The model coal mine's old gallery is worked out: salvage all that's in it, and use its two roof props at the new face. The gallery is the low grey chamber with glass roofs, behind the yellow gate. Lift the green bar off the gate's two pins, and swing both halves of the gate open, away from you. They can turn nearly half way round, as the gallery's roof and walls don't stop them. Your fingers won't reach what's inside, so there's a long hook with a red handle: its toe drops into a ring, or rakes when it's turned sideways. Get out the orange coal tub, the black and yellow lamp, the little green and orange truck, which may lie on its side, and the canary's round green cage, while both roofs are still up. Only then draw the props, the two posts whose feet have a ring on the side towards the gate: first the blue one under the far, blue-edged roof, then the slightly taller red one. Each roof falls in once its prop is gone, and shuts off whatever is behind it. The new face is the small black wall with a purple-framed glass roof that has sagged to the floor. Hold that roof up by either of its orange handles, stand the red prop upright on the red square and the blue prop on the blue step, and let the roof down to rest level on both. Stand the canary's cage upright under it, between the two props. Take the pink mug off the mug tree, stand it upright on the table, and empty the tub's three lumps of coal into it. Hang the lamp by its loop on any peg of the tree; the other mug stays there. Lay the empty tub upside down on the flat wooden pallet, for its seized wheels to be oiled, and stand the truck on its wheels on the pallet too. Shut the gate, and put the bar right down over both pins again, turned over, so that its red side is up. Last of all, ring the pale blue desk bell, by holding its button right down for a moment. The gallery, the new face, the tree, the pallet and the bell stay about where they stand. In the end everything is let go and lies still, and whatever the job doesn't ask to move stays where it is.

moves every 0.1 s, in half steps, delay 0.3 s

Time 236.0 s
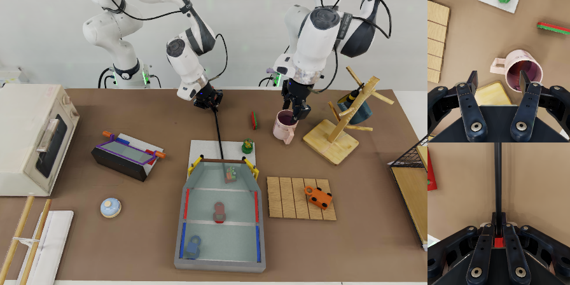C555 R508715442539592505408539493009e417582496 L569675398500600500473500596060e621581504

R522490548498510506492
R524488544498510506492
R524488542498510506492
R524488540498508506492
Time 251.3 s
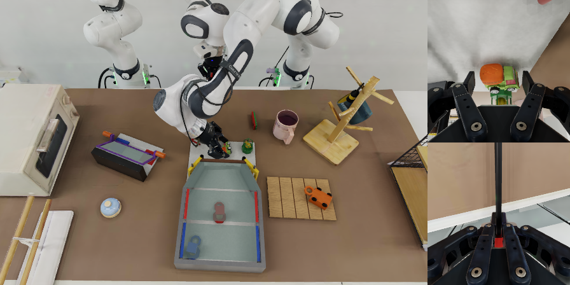C555 R501714480491600498403491521009e414580508 L519716391563577501498500600067e558616463

hold
hold
L502500500500500500460
L502500500500500500460
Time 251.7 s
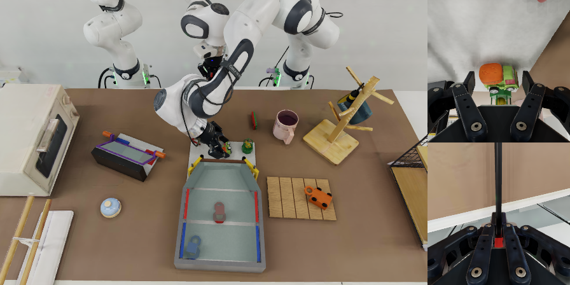C555 R501714480491600498403491521009e414580508 L519716391563578501498500600067e558615463

L500500500500500500460
L500500500500500500460
L500500500500500500460
L500500500500500500460
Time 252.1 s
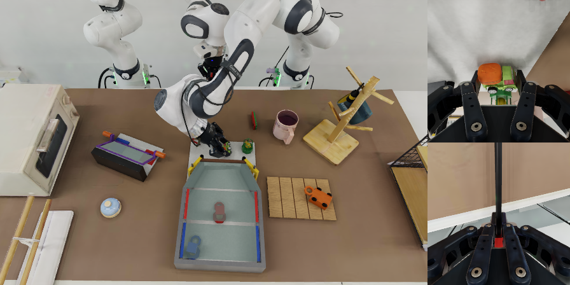C555 R501714480491600498403491521009e414580508 L519716391563578501498500600051e558615463

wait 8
L500476502
L500452502
L500424504
L502404508
L502416508
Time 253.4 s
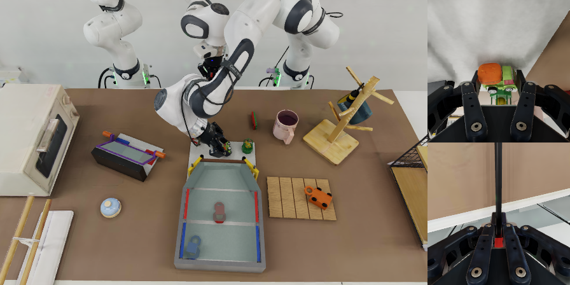C555 R501714480491600498403491521009e414580508 L519714391563578501498501600051e559613464

L508414502498496502490
L514416496492492506490
L514434496492492506490
L524446492484484512490
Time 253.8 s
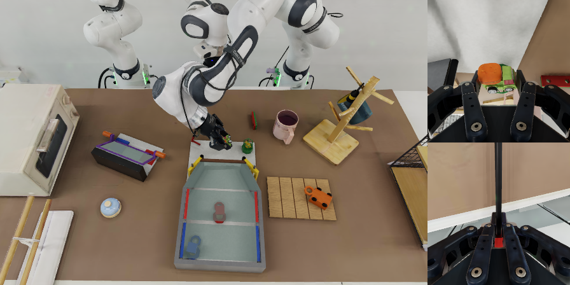C555 R501714480491600498403491521009e414580508 L519702391562579500497503600051e561609466

L532460488476476516490
L538472482470472522490
L544478480466470524490
L548480482464468526490
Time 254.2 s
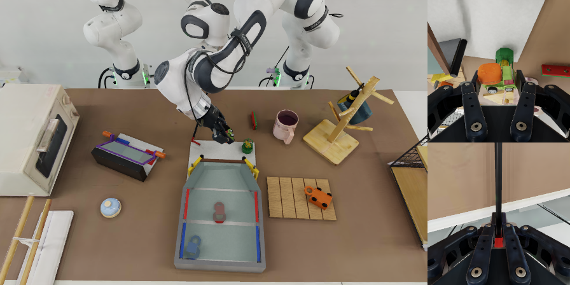C555 R501714480491600498403491521009e414580508 L521692388557582495488514598051e567602470

L548480484464468526490
R498486494502498496492 L548478484464468526490
R494470488502494494492 L548478484464468526490
R504466472504494490492 L548478480462468526490
